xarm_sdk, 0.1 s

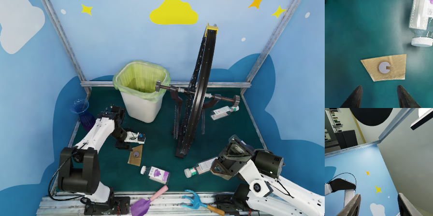R 35 -83 466, -35 75 55, 38 -42 82, 53. L 256 206 99, -5 -41 -91, -98 18 -3, 49. Camera -101 86 870, 61 -4 -79, -3 -100 3
right.set_servo_cartesian([34.5, -82.5, 466.4, 56.1, -7.7, -149.7])
right.set_gripper_position(505)
left.set_servo_cartesian([256.5, 205.9, 99.3, -178.2, -24.6, -101.3])
left.set_gripper_position(462)

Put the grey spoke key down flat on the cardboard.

right.set_servo_cartesian([34.4, -82.6, 466.4, 56.1, -7.8, -149.6])
right.set_gripper_position(514)
left.set_servo_cartesian([246.0, 211.5, 130.1, -179.7, -24.4, -101.1])
left.set_gripper_position(463)
